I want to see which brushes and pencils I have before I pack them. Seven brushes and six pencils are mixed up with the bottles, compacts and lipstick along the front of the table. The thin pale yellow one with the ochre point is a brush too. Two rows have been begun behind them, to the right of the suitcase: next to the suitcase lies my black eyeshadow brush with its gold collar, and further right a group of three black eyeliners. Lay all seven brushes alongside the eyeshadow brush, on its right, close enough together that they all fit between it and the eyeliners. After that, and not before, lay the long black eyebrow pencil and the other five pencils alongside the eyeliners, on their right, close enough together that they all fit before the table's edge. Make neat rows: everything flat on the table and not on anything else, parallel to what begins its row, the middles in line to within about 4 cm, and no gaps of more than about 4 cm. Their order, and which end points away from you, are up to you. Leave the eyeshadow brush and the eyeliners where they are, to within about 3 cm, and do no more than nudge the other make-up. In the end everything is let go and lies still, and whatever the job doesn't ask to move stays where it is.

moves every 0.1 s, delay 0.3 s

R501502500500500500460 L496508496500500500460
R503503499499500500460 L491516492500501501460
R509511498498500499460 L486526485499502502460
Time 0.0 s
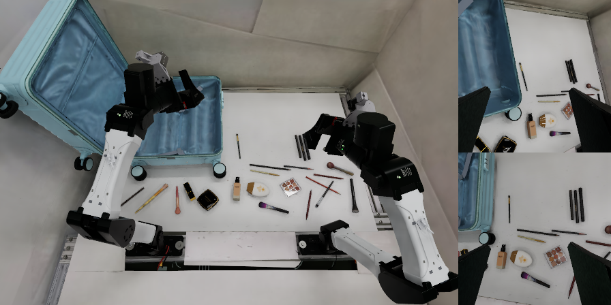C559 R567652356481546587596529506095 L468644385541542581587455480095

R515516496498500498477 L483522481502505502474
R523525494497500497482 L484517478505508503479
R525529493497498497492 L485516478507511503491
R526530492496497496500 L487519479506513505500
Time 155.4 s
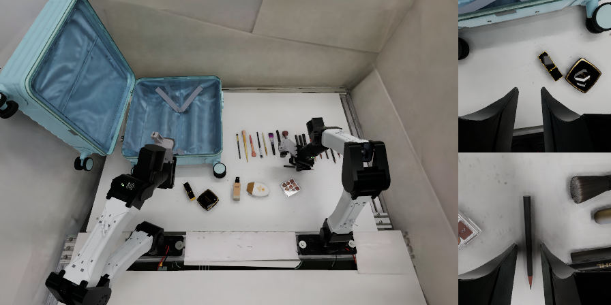C559 R570739372458591503512502599029 L448695342510575566599501483028

R500501500500499500471
R500501500500499500482
R499501500500499501495
R500501500500500501495
R500501500500499500495
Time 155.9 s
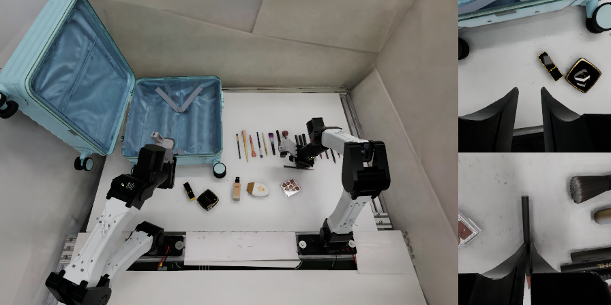C559 R570739372458591503512502599006 L448695342510575566599501483028

R499495500
R499488500
R501476501500503500495
R502464503501506501495
R515454512502514501495
R527447518502520500495
R537454522502526500495
R541465521500529500495
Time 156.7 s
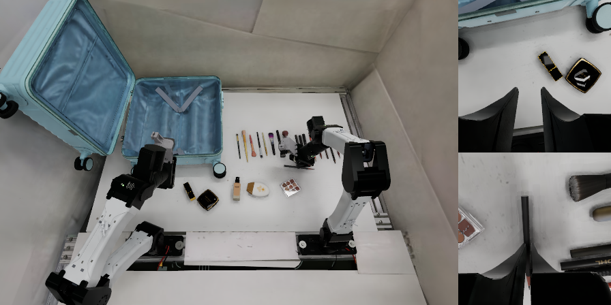C559 R571735373458591504515503599006 L448695342510575566599501483028

R540478517499529500495
R539483517499529500495
R539488520499530500495
R539492522499530499495
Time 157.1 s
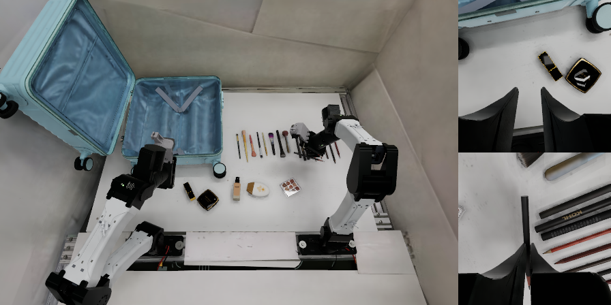C559 R582725380460590516540502592006 L448695342510575566599501483028

R540493525500531499495
R541492528502531499495
R542491529503531498495
R543491530503531498495
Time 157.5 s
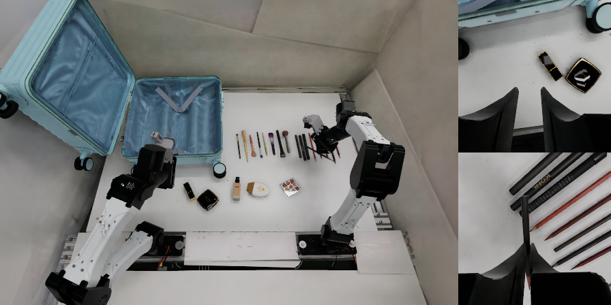C559 R593725385466591522563505577006 L448695342510575566599501483028

R543491530503531498495
R544491531504531498495
R545492530504532498495
R545492530504532497495
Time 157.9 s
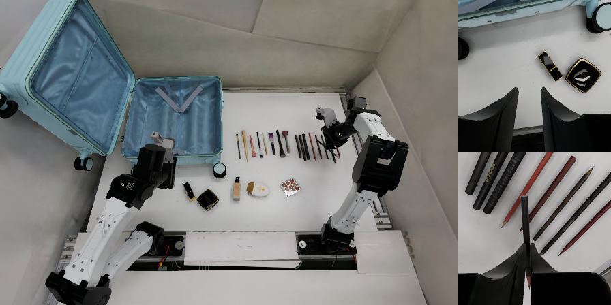C559 R604725391474592530582505557006 L448695342510575566599501483028

R544496529504531497495
R543500528504531497495
R538504526505528497495
R535507526506525497495
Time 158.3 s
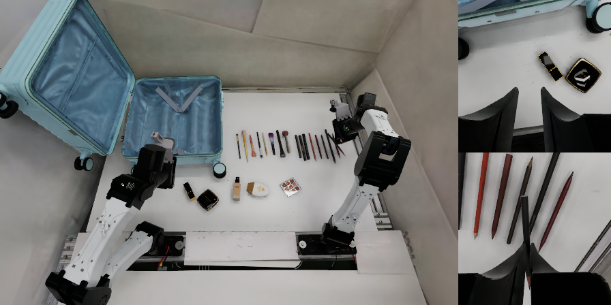C559 R616726398485592535595504531006 L448695342510575566599501483028

R528506525507516496495
R523505524509509495495
R518502520508505495495
R514501515507504496495
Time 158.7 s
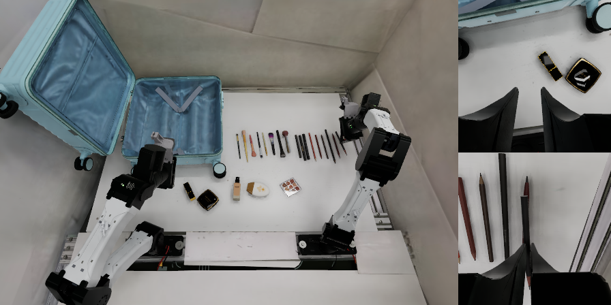C559 R623731402492593537599504512006 L448695342510575566599501483028

R512503509505503497495
R510506505503503498495
R509508503502503498495
R508509502502503498495
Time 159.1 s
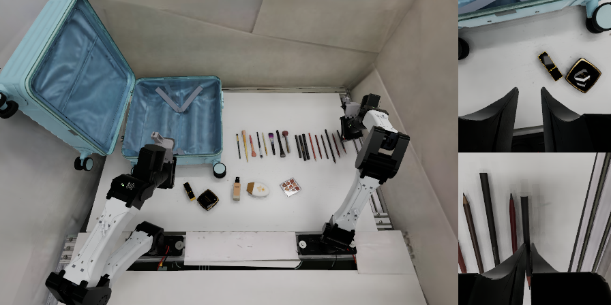C559 R625734406495591541600502508006 L448695342510575566599501483028

R507508501501503498495
R506506499501503498495
R506505499500503499495
R506504499
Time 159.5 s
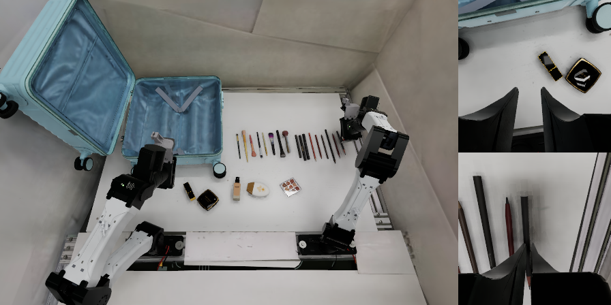C559 R626737405495591541600502507006 L448695342510575566599501483028

R507501501501502498495
R506500501501502498495
R507500501501502498495
R507500501501502498495
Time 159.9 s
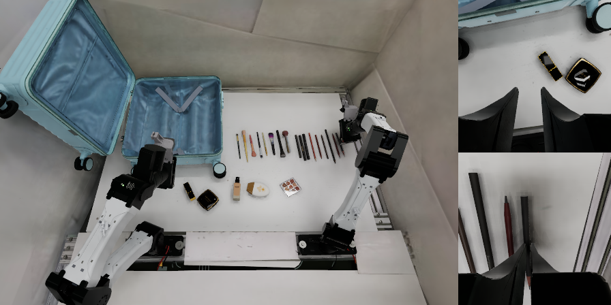C559 R625739405495592540600503507006 L448695342510575566599501483028

R506500501501502498495
R506500501
R505500500
R504500500
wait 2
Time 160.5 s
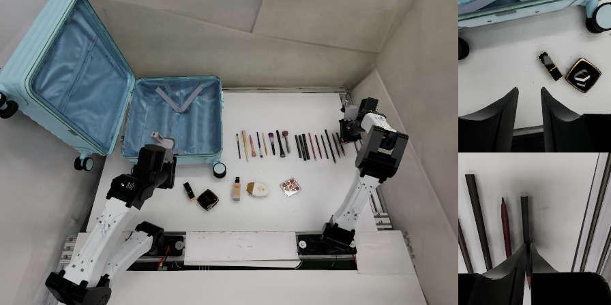C559 R627739405496591541600501506006 L448695342510575566599501483028

hold
hold
hold
R499499499500500500523
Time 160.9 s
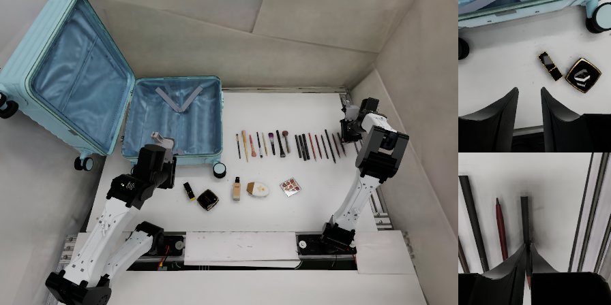C559 R627739405497591541600501505006 L448695342510575566599501483028

R499499499500500500523
R499490500500500500520
R500479501
R496463497505500500500
R493447493510500500500
R483432482519500500500
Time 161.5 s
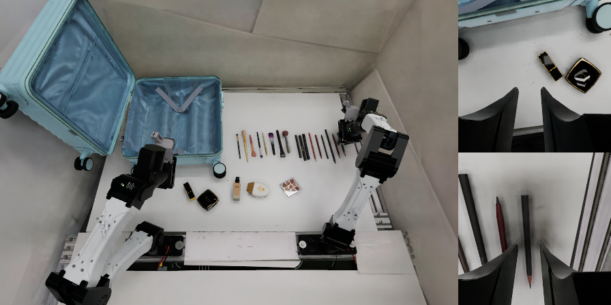C559 R627739405497591540600501505028 L448695342510575566599501483028

R474424471526500500500
R470427469531499501500
R470432477533498501500
R476443487526498501500
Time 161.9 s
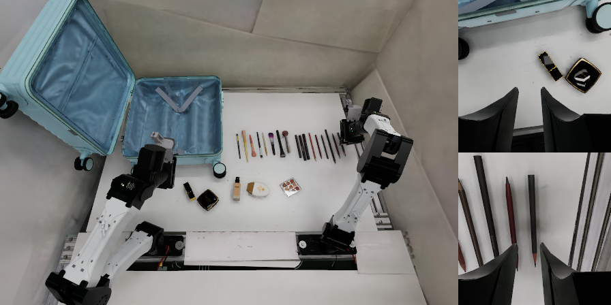C559 R623728396498589546600500503028 L448695342510575566599501483028

R478452491518498501500
R482462495511498501500
R483472494506497502500
R486482495503497502500
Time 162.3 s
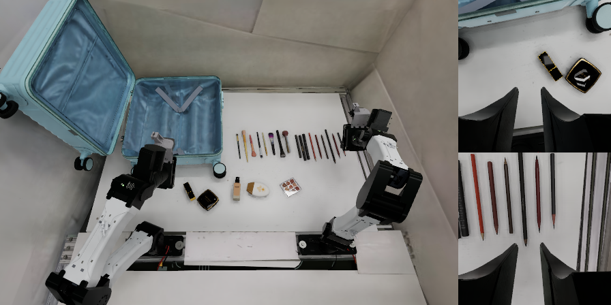C559 R617714386499577564600499502028 L448695342510575566599501483028

R487490496501497503500
R488492499501497502500
R489492500502497502500
R490491501503496501500
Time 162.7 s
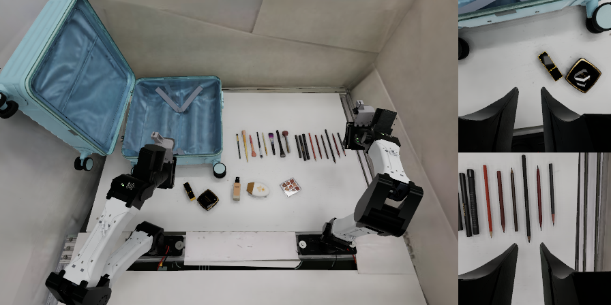C559 R615707384500573568600499501028 L448695342510575566599501483028

R491491502503497501500
R492491502503497501500
R494494501502498501500
R497497501
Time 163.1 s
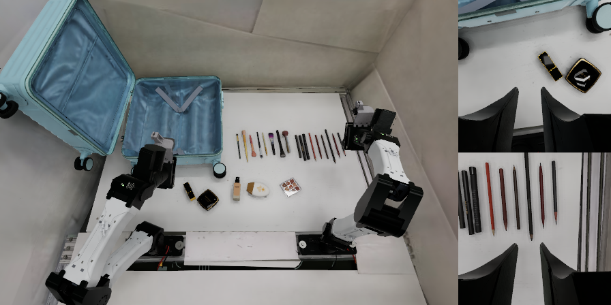C559 R614706384499573568600500502028 L448695342510575566599501483028

hold
hold
hold
hold
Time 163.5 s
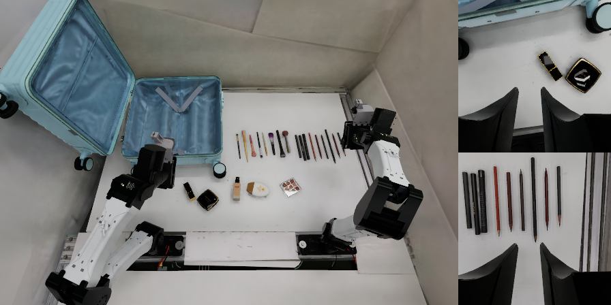C559 R612705384497572570600500504028 L448695342510575566599501483028

hold
hold
hold
hold
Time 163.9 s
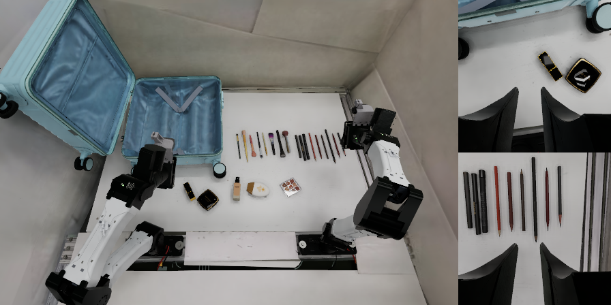C559 R612705384497572570600501504028 L448695342510575566599501483028

hold
hold
hold
hold
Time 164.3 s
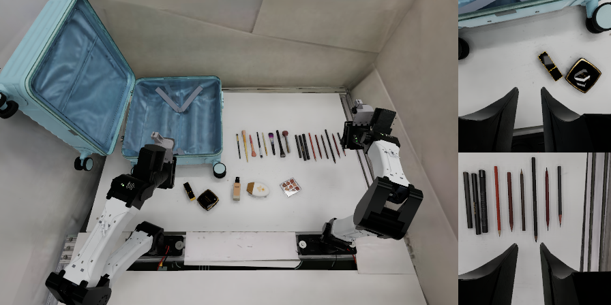C559 R612705384497572570600501504028 L448695342510575566599501483028

hold
hold
hold
hold
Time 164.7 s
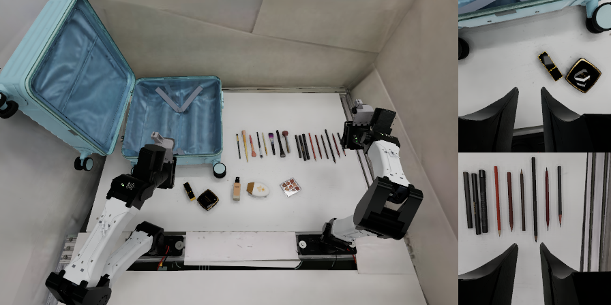C559 R612705384497572570600501504028 L448695342510575566599501483028

done
